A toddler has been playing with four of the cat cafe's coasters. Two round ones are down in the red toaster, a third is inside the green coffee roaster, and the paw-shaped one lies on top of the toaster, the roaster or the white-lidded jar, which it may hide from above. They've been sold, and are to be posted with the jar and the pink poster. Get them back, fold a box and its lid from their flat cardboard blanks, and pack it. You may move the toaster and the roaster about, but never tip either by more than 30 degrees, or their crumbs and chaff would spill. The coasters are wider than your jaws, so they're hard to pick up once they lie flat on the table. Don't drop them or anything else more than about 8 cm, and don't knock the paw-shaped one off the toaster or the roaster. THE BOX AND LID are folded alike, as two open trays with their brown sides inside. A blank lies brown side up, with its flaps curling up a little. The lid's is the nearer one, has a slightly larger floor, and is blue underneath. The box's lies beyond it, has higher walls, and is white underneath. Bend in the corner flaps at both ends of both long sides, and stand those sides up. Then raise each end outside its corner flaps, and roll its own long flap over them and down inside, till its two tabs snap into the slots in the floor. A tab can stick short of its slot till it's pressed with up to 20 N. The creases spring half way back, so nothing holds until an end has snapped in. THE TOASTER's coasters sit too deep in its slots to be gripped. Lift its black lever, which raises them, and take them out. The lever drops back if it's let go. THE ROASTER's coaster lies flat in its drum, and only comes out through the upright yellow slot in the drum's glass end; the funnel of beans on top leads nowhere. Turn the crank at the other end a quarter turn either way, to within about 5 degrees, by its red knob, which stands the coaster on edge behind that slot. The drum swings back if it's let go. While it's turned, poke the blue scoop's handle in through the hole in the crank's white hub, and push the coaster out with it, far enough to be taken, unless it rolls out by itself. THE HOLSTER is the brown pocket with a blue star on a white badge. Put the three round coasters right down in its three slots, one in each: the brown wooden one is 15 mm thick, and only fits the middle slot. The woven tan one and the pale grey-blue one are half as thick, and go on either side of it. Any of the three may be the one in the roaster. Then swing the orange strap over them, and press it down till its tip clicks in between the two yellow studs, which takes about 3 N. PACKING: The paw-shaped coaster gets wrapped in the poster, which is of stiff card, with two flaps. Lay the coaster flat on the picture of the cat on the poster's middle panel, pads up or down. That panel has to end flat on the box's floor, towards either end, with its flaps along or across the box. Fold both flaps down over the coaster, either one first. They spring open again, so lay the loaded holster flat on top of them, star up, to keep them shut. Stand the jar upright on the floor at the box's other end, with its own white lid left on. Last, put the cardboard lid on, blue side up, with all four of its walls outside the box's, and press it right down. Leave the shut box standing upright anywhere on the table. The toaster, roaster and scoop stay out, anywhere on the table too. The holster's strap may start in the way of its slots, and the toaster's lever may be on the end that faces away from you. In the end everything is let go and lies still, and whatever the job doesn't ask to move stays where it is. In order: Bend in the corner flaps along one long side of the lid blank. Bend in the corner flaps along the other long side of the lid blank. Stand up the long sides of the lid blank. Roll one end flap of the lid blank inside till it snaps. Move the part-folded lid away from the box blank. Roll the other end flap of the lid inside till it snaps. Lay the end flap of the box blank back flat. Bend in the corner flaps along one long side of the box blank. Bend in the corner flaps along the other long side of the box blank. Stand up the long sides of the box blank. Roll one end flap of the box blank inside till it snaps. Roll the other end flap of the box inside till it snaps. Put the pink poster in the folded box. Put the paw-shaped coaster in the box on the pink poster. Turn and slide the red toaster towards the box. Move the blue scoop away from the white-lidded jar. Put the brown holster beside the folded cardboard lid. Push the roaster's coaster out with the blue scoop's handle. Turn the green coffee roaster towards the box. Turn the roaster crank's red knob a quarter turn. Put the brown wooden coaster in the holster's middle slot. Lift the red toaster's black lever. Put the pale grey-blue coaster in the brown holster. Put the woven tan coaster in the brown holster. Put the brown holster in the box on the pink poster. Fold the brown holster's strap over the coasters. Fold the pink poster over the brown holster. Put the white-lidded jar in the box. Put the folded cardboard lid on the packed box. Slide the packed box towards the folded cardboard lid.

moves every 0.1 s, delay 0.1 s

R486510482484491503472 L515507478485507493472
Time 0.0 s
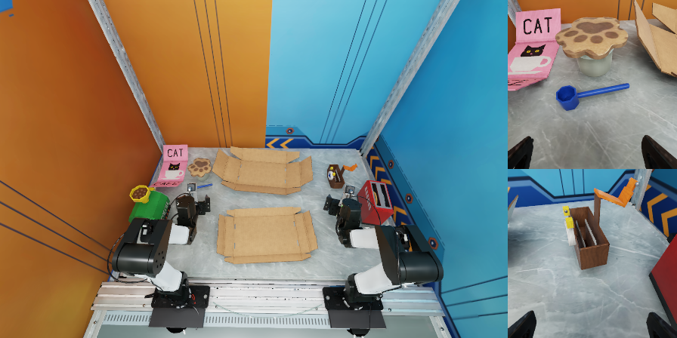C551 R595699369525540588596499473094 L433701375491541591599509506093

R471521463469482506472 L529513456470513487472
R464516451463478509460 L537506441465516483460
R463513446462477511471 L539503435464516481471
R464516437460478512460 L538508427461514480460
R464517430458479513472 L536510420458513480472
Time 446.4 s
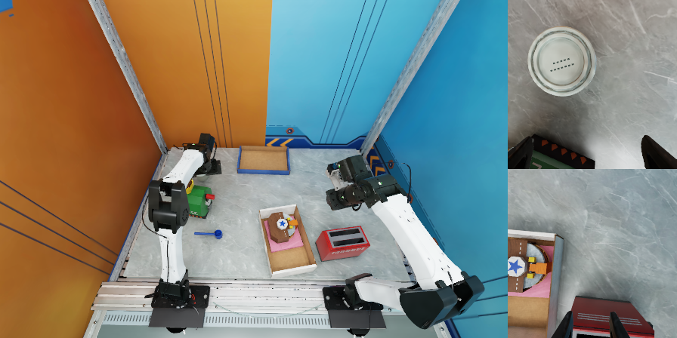C551 R568661343494591541597496523031 L442693402486592536597506522093

R495506503499501504500 L483490524514490497500
R495506503499501504500 L494482522513495498500
R496506503499501503500 L497479521512497498500
R497505502 L498478519511498499500
R498503502 L498479519511498499500
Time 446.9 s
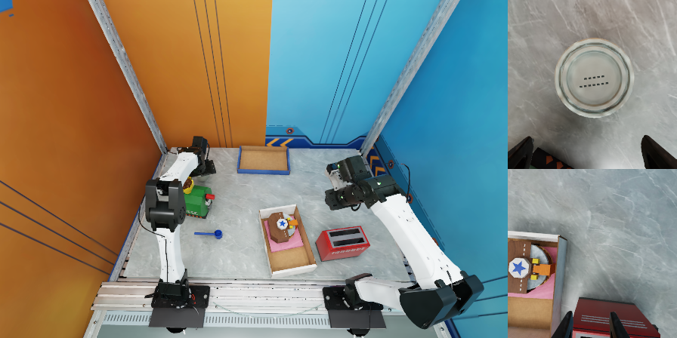C551 R567662343492591541597499523031 L436697404484591537594503533093

R499502501 L498479519511498499500
R499503501 L498479519511498499500
R500503501 L498479519511498499500
R500503501 L498479518511498499500
R500503501 L498480517510499499500
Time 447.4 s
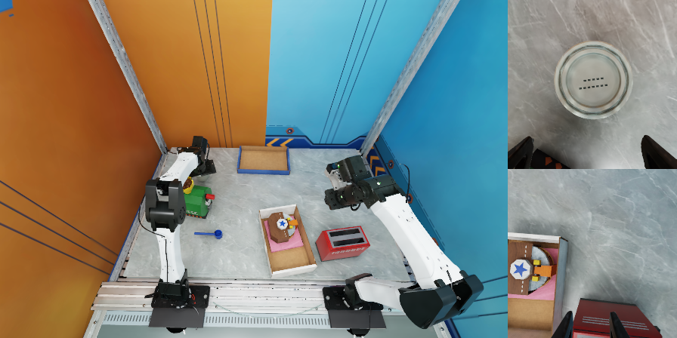C551 R567662343491591541597499523031 L436697405484591538594502533093

R500503500 L499481513508499499500
R500503501 L499482511507499500500
R500503501 L499483510506499500500
R500503501 L499483510506500500500
R500503500 L499483510506500500500
R500503500 L499483510506500500500
R500502500 L499483510506500500500
L499483510506500500500
L499483510506500500500
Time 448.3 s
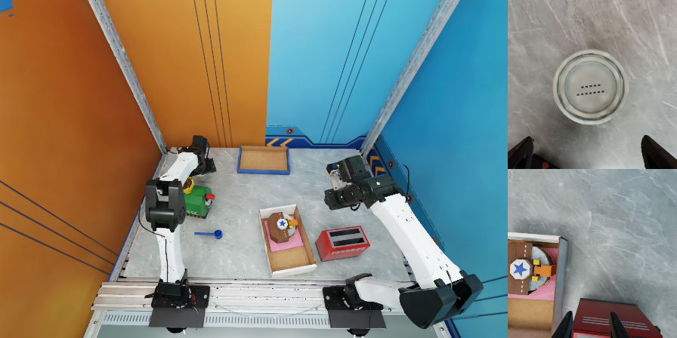C551 R567662343491591541597499522031 L436696406484590541594501534093

L499484509506500500500
L499487507505500500500
L499491503503500500500
L499492502
L499492501
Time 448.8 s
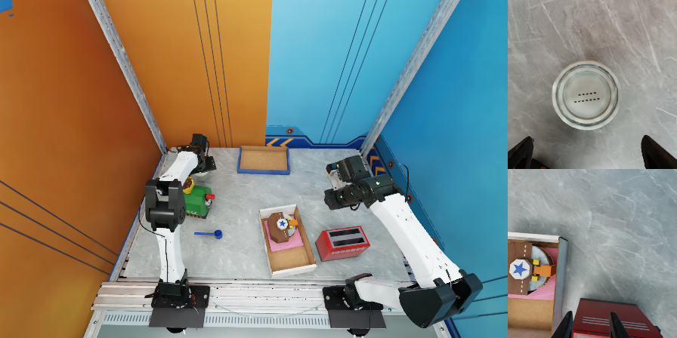C551 R567662343491591541597499522031 L436694408485589544594500534093

L499492501
L499492501
L499492501
L499492501
L499492501
L499492501
L499493501
L499493501
L496504505
L493515509
L491524511
L490536511
L492547509497501500500
L494555506494501500500
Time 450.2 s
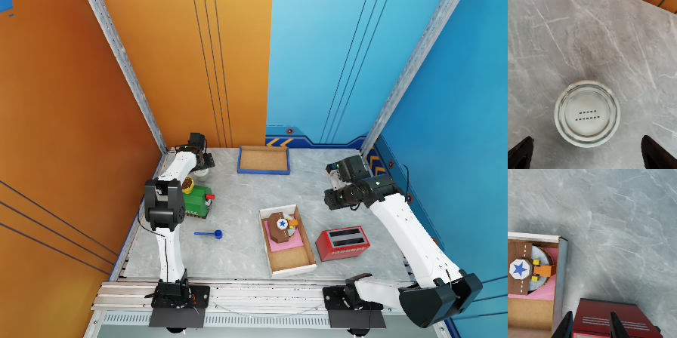C551 R567662343491591541597499522031 L434694413484585550594497535093

L497547501494501500500
L498542501495501500500
L498537502496501500500
L497538502495502500500
L497537499494501500500
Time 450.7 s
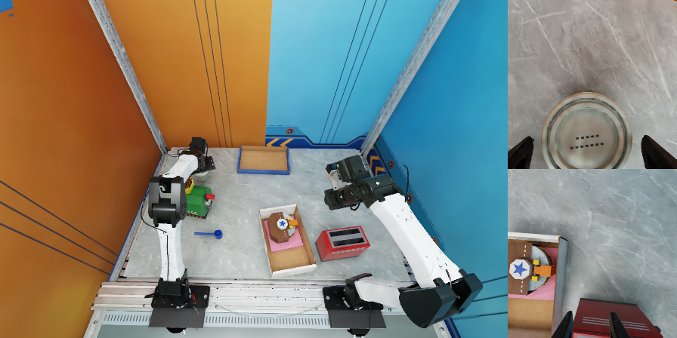C551 R567662343491591541597499522031 L433702416484585550594497535093

L496535498494501500500
L497530499495501499500
L498529500496501499500
L498530500496501499500
L498530500496502499500
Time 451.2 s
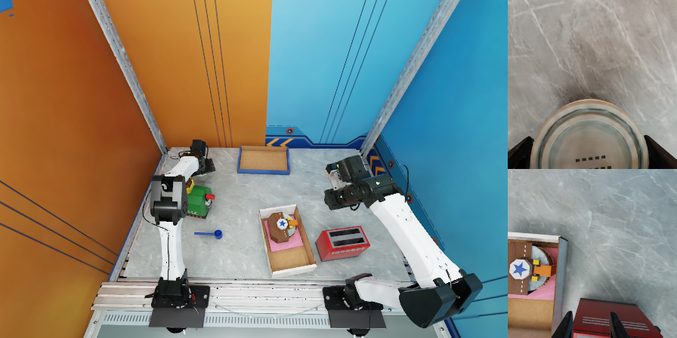C551 R567662343491591541597499522031 L432707417483586548593498536093

L499530500496502499500
L499528499496502499500
L500526497495502499500
L500524496495502499500
L500523496495501499500
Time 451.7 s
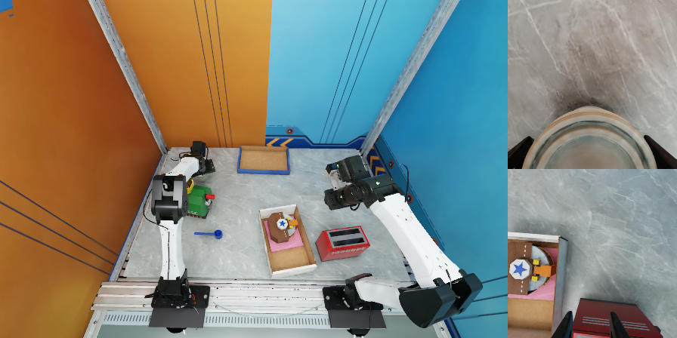C551 R567662343491591541597499522031 L432710418484586549594498535093

L500522496495501499500
L500522496495501499500
L500522496495501499500
L500521496496501499500
L500521496496501499500
L500519496496501499500
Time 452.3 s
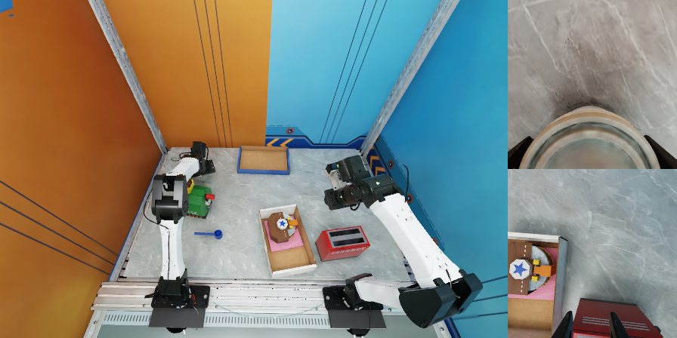C551 R567662343491591541597499522031 L432711418484586548594498535093

L500515497497501499500
L500514497497501499500
L500514497497501500500
L500515497497501500500
L500514497497501500500
L500514497497501500500
L500515496497501500500
L500514496497501500500
L500514496497501500500
L500515496496501500500
L500515496496501500500
L500515496496501500500
L500514496497501500500
L500513496497501500500
L500511497
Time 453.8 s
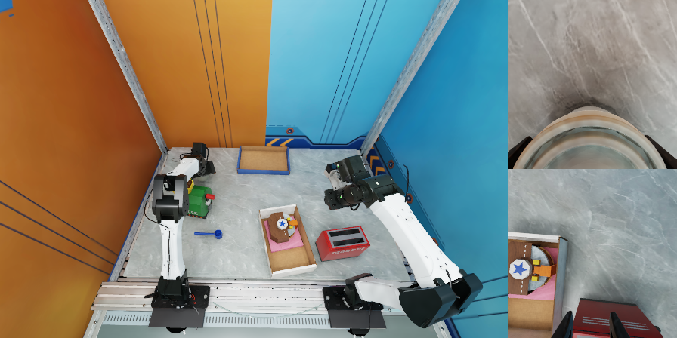C551 R567662343491591541597499522031 L432713418484587547594498535093

L500510497
L500510497
L500510497
L500510497
L500510497
L500509497
L500506497
L500503498
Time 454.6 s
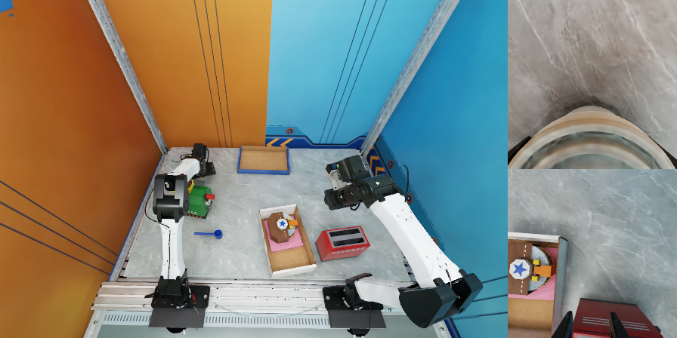C551 R567662343491591541597499522031 L432715418484587546594499534093

L500502498
L500502498
L500502498499500499460
L500502498499500499460
L500502498499500499460
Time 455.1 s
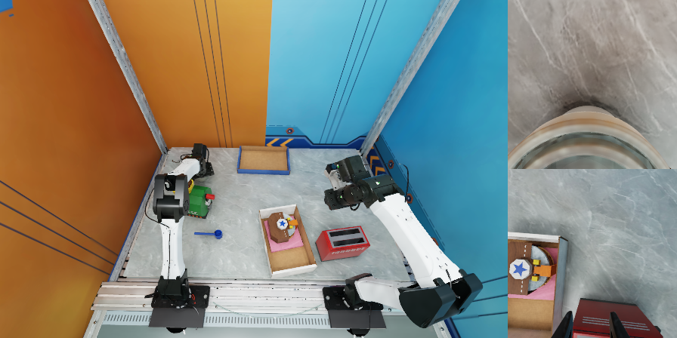C551 R567662343491591541597499522031 L432715418484587546594499534074

L500502498499500500460
L500502498499500500460
L500502498
L499502498
L499502498
L500502498
L500502498
L500502498
L499502498
L500502498
L500502498
L499502498
L500502498
L500502498
L499502498
L499502498
L502492498
L504482498
L506473497
L508464499
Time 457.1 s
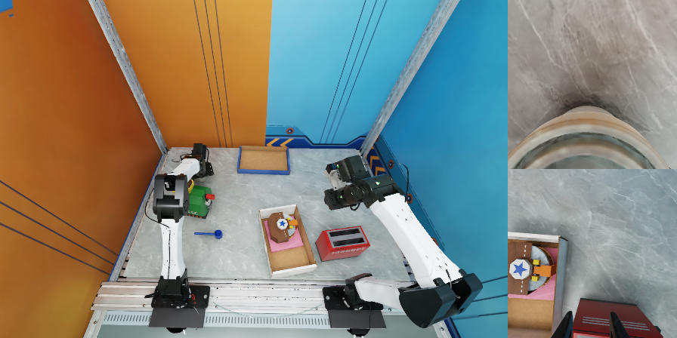C551 R567662343491591541597499522031 L432714417484588544594500534074

L509458500
L509453500
L515438496504499500490
L520424492505498501490
L527413484504498501490
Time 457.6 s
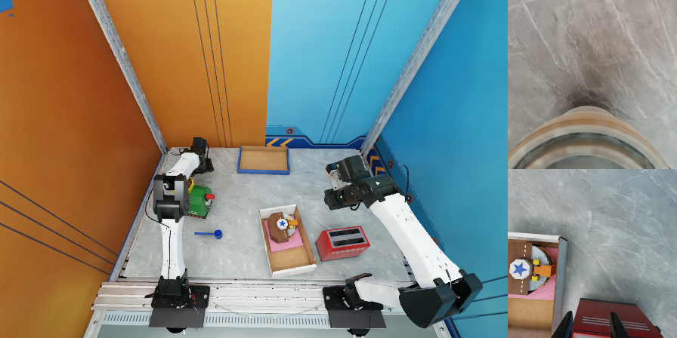C551 R567662343491591541597499522031 L433706417485589542594500534074

L531407479504498501490
L532418473500498501490
L530435467496497502490
L528435465497497502490
L527430465498497501490
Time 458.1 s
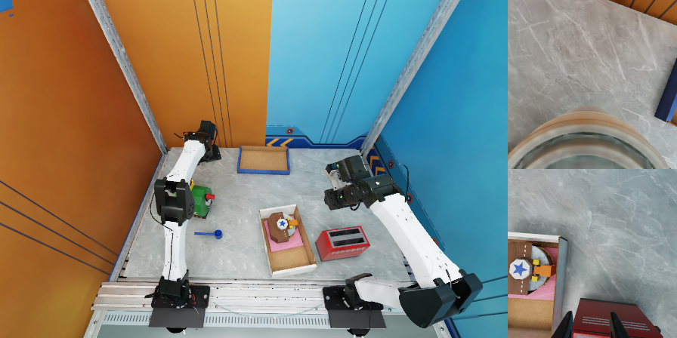C551 R567662343491591541597499522031 L447680413486588545595500532074

L532442466501497500490
L537460465502497500490
L544493456497497501490
L549497456499498500490
L549491454502498499490
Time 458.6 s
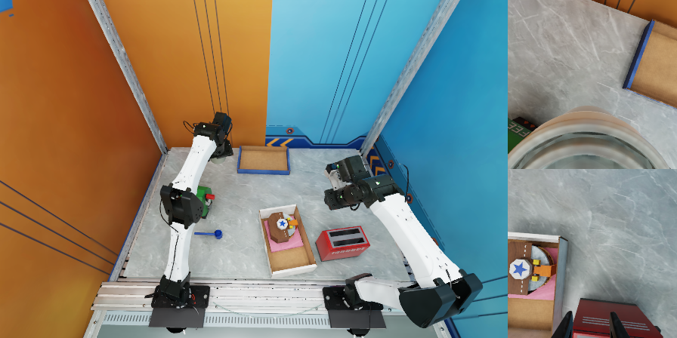C551 R567662343491591541597499522031 L463667402486589543595500530074

L547482456506497497490
L543480455507496497490
L541483453505496498490
L539488451504496499490
L537491449503497499490
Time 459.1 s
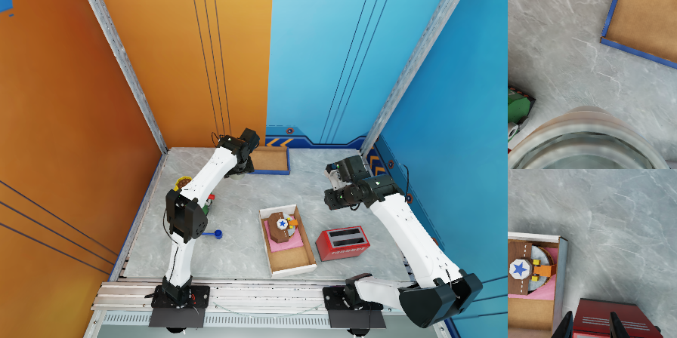C551 R567662343491591541597499522031 L484670383489591541597500526074

L534494446501497500490
L533493446502497500490
L532494446502496500490
L530497445501496501490
L530495445501496500490
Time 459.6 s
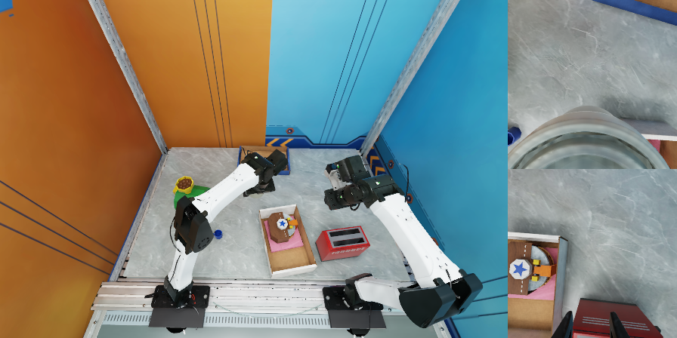C551 R567662343491591541597499522031 L503674362490592539598501522074

L529494446501496500490
L527495444501497500490
L526496444501497500490
L526500444501497501490
L525503444500497501490
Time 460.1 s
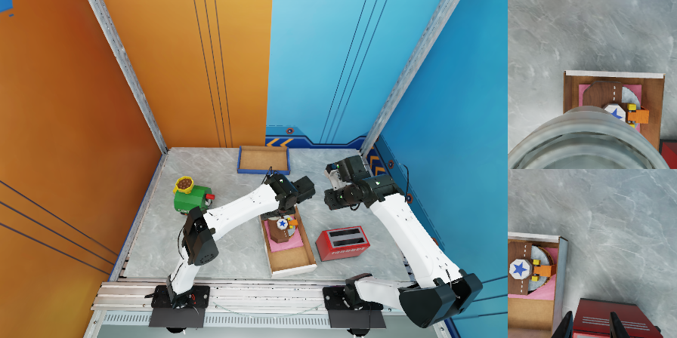C551 R567662343491591541597499522031 L519675339494593537598499518074

L524513445500497501490
L522520446500497501490
L521522447500498501490
L519525448500499501490
L508527465
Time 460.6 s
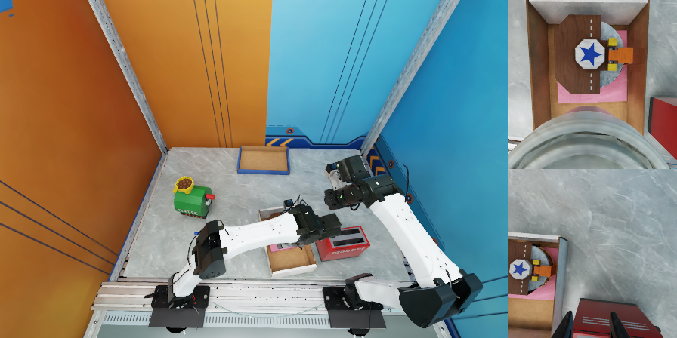C551 R567662343491591541597499522031 L532681316497593536599498515074

L496527482500499502490
L491517495
L492503502500497500490
L496492502501497498490
L494491500
